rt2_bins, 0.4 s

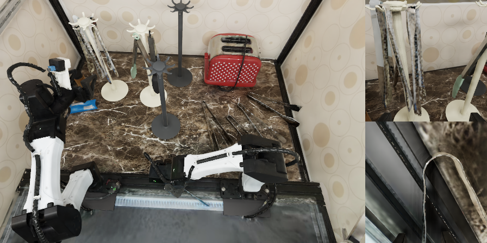R 6 -30 19, 1 4 -100, 86 -51 -1, 33. L 301 310 322, 96 -25 -14, -25 -97 1, 72. Camera -158 -40 862, 48 0 -88, 4 -100 2

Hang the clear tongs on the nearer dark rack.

0 127 128 128 129 129 129 177 128 128 128 128 128 128 52
